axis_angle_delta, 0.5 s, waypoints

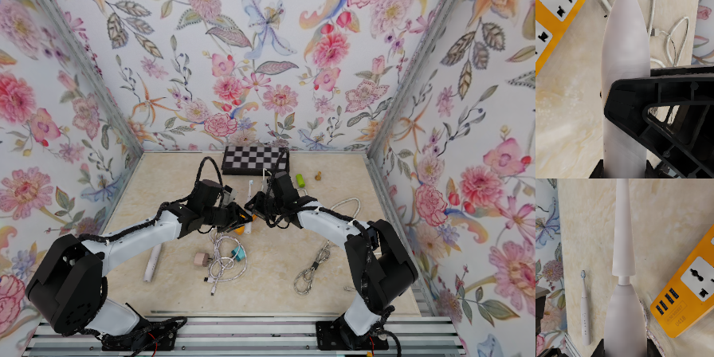R 357 2 128, 31 74 -60, -2 -62 -78, 23. L 307 5 129, 21 -76 -62, 1 -63 78, 23. Camera -57 -57 796, 63 -1 -77, 0 -100 1

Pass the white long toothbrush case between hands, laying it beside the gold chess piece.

right position: 0.3 0.0 0.3; rotation: 0.55 -0.83 -0.04 1.1; gripper: 0.0
left rotation: -0.57 -0.21 -0.80 0.1; gripper: 5.6
